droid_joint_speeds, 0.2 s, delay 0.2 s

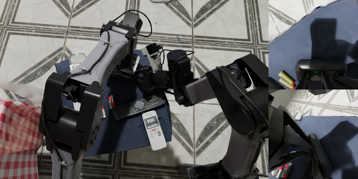R joints 14 118 40 44 -41 19, 377 -17 17, 45 79 -43, 47 -61 -63, 0. L joints -29 131 104 -59 -3 -1, 400 21 20, 7 4 -100, -48 -87 -7, 25. Camera 97 31 716, 31 -5 -95, -17 -98 0

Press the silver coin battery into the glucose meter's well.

[0.00, 0.00, 0.00, 0.00, 0.00, 0.00, 1.00, 0.00, 0.04, 0.06, -0.06, 0.01, 0.00, 0.73]
